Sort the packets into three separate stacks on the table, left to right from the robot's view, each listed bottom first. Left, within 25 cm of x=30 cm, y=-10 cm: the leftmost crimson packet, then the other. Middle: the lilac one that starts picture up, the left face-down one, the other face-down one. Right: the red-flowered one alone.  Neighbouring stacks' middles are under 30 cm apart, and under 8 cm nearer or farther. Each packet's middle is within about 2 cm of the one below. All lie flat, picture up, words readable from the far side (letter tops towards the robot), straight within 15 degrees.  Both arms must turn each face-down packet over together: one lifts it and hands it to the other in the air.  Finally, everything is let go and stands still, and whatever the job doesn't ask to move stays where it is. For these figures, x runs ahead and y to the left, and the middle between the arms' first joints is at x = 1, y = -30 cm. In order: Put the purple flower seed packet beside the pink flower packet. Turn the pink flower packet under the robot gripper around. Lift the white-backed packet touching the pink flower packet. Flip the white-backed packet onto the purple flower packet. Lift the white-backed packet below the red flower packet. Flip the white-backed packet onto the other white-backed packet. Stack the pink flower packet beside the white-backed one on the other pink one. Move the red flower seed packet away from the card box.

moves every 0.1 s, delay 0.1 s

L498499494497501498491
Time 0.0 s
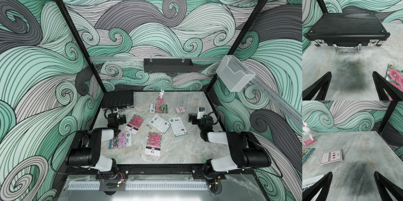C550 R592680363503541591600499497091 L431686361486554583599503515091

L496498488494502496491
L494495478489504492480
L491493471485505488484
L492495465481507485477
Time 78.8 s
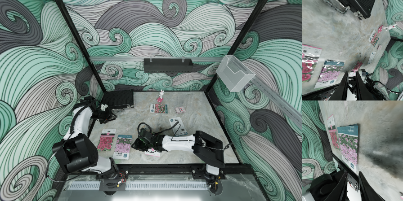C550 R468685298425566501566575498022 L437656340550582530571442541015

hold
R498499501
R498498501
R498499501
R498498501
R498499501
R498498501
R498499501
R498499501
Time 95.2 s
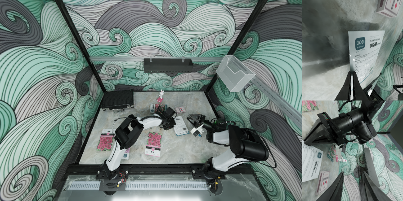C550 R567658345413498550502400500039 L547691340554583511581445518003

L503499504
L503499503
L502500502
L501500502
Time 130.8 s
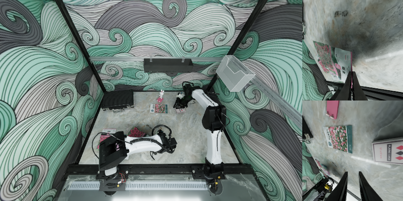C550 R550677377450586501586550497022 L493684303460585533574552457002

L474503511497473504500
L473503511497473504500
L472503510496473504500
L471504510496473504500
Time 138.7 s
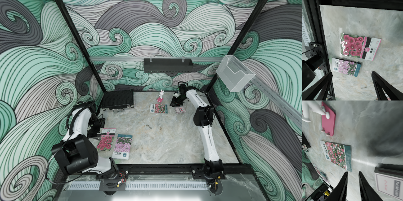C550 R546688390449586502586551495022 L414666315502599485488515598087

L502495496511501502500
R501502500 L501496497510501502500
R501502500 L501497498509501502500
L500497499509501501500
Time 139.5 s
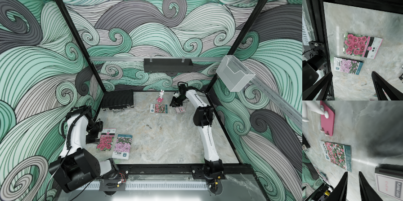C550 R546689390449586502586551495022 L415663309502600494486506599087

L500500505506502502500
L500500505506502502500
L500500505506502502500
L499499506505502502500
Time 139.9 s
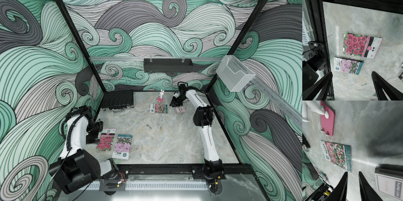C550 R546689390449586502586551495022 L415663309501600495486505599087

L499500505503501501500
L499501504
hold
hold
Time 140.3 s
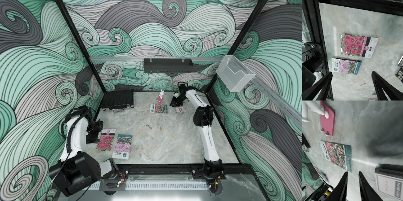C550 R546689390449586502586551495022 L415663310500600499487501599087

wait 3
R495505500
R491510500500499501500
R487515500
R485519499
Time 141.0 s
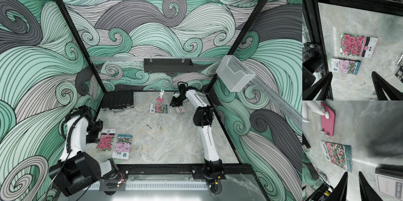C550 R545689391449586502586551495022 L415663310500600499487501599087

R486519498499498500500
R488517499
R491514501
R492510502
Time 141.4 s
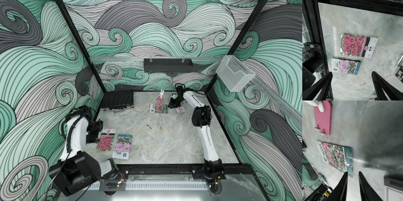C550 R542694390449586499586551496022 L415663310500600499487501599087

R493505503
R494505503
R495507501
R496508500
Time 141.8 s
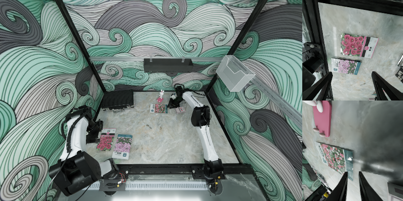C550 R540695390449586501586551496022 L415663310500600499487501599087

R496510499
R496511498
R496510498
R497508498
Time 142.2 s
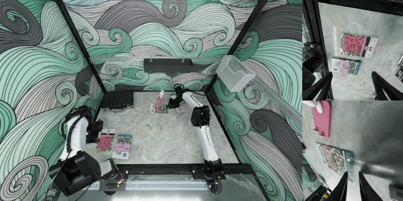C550 R540696391449586501586551496022 L415663310500600499487501599087

R497507498
R498507498
R498507498
R498505498
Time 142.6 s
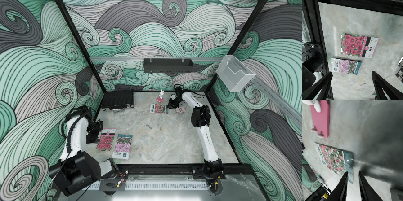C550 R540696391449586501586551496022 L415663310500600499487501599087

R498505499
R498505499
R498504499
R498505499
R498505499
R498504499
R499505498
R499504498
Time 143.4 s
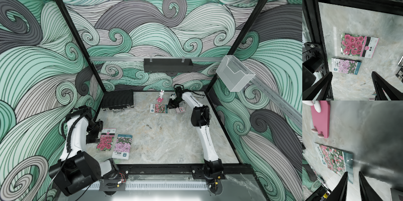C550 R540696391449586501586551496022 L415663310500600499487501599087

R499504498
R498503498
R497501498
R495500498
R493499498
R490499498
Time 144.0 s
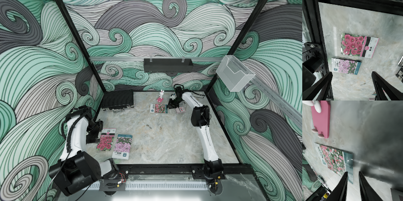C550 R539696391449586501586551496022 L415663310500600499487501599087

R488499499
R491501500
R495502500
R499502499
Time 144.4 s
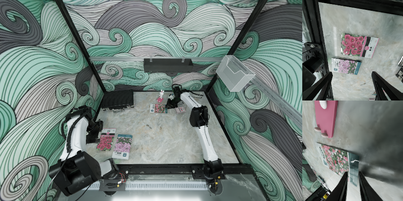C550 R536696391449586501586551497022 L415663310500600499487501599087

R500502499
R500502499499500500495
R500502499499500500495
R501502499499500500492
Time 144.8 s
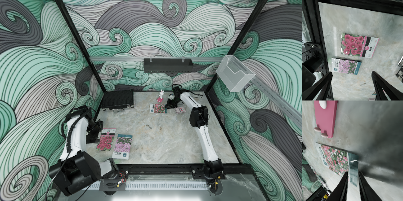C550 R536697391449586501586551497019 L415663310500600499487501599087

R501501500500500500492
R501501500500500500493
R501500500500500500495
R501499500500500500495
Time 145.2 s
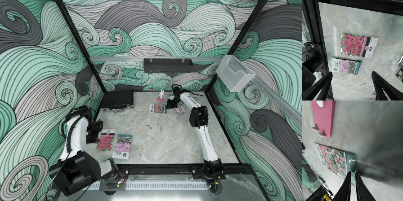C550 R536697390449586501586551497006 L415663310500600499487501599087

hold
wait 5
R500494500
R500489500
R500485500
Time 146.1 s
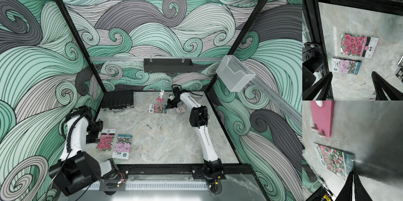C550 R536697390449586500586551496001 L415663310500600499487501599087

R500481501
R500482501
R500483500
R501489499
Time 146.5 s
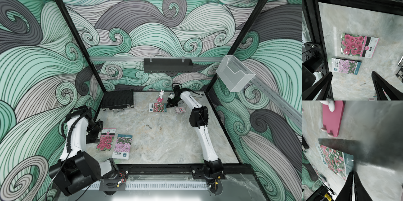C550 R535693391449586501586551497001 L415663310500600499487501599087

R501494499
R501497498
R501498499
R500497500
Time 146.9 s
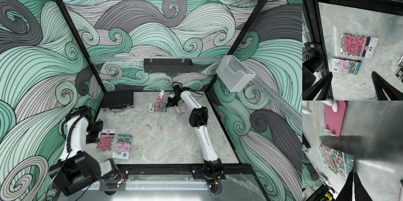C550 R536691390449586500586551496001 L415663310500600499487501599087

R500497501
R500497501
R500497501
hold
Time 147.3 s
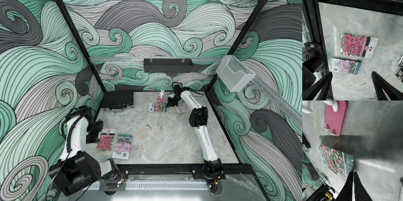C550 R536691390449586500586551496001 L415663310500600499487501599087

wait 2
R500495491
R499491481
R498484468502500501500
R493466470509499504500
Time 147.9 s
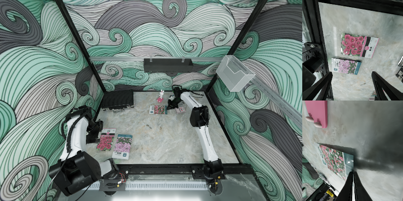C550 R537696384451587493587549492001 L415663310500600499487501599087

R490459479513499505500
R489464481513499505500
R491476476511499505500
R493485468507499504500
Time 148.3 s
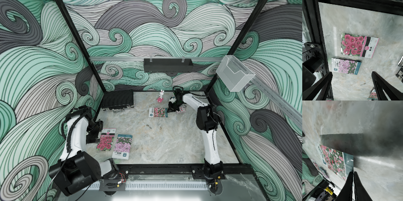C550 R536689373450586497586550495001 L415663310500600499487501599087

R493485465507499504500
R491481467508498504500
R491480468508498504500
R491481467508497504500
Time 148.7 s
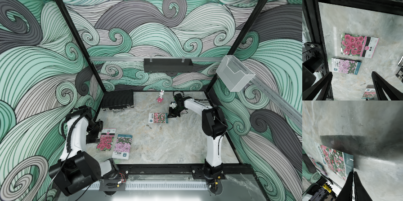C550 R535689359449586496586550497001 L415663310500600499487501599087

R492484464507495504500
R494487464506494504500
R494488463506493504500
R493488461506492504500
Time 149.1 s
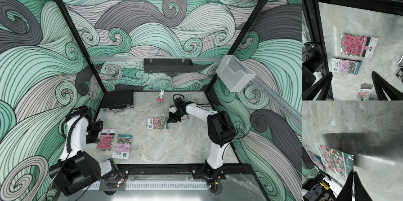C550 R534687346449586495586551502001 L415663310500600499487501599087

R493488461506491504500
R492488460507489505500
R492489459507487505500
R492491464506487505500
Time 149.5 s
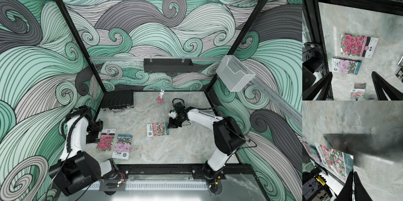C550 R533686333449586492585551509001 L415663310500600499487501599087

R490491463506483505500
R490492461506479505500
R492493466505481505500
R491492473504479505500
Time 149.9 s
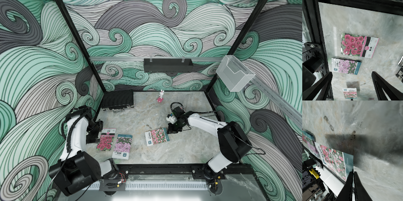C550 R530686322450586487582552524001 L415663310500600499487501599087

R491493479504477504500
R490493487504473503500
R487494495504470504500
R486496501503469503500
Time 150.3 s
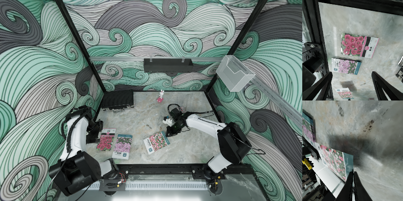C550 R527685317453586480575551543001 L415663310500600499487501599087

R488497500502469503500
R488497498501468502500
R488496498501468502500
R488497498501468501500
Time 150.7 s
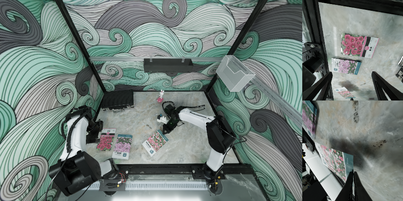C550 R522685322458586471559550564001 L415663310500600499487501599087

R490497498501469500500
R491498497501469499500
R492498495501469499500
R492499494501469498500
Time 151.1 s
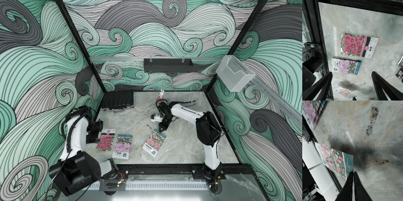C550 R516685326467587463538548579001 L415663310500600499487501599087

R492499493501469498500
R492499492501470497500
R493499491501470497500
R496503489500474497500
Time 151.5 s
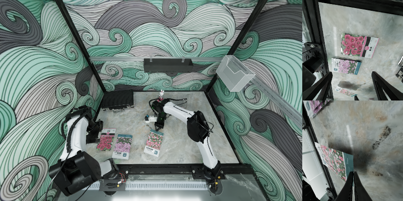C550 R510685328478589460513543589001 L415663310500600499487501599087

R499507489500478497500
R505511489498485497500
R507512491498491497500
R507511493498495498500
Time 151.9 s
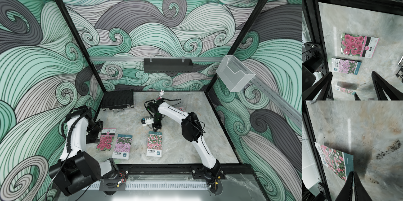C550 R507687327486590459496541591001 L415663310500600499487501599087

R506511493498496498500
R506511493498497498500
R505511494498497499500
R504513494498498499500
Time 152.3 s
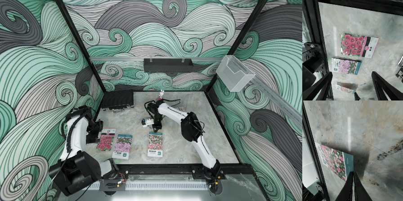C550 R508689327488590459495541591001 L415663310500600499487501599087

R504514494497498499500
R503511494497498499500
R504509494497498499500
R504506493498498499500
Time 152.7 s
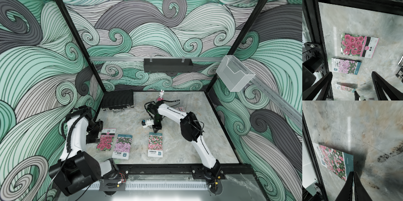C550 R508691327488590459494541591001 L415663310500600499487501599087

R504505493498498499500
R504504493498499499500
R504503494498499499500
R503501494
